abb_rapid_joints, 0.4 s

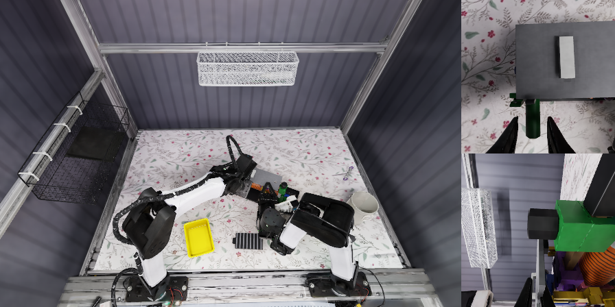R joints 56 115 29 88 64 85, 324 -93 116, 99 -15 -1, -2 -5 -100, 11. L joints -45 102 77 -35 -11 -15, 334 16 111, 47 -20 -86, -45 -89 -4, 32. Camera -123 62 872, 63 -1 -78, -2 -100 0
T_ROB_R: MoveAbsJ [56.0,115.2,28.7,88.5,63.9,85.3], vmax, fine, tool0;
T_ROB_R: g_MoveTo 10.7;
T_ROB_L: MoveAbsJ [-44.9,102.3,76.6,-35.0,-10.7,-15.2], vmax, fine, tool0;
T_ROB_L: g_MoveTo 31.5;

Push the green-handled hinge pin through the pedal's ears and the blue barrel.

T_ROB_R: g_MoveTo 9.7;
T_ROB_L: MoveAbsJ [-50.3,94.6,59.9,-10.2,-25.1,-6.4], vmax, fine, tool0;
T_ROB_L: g_MoveTo 31.7;
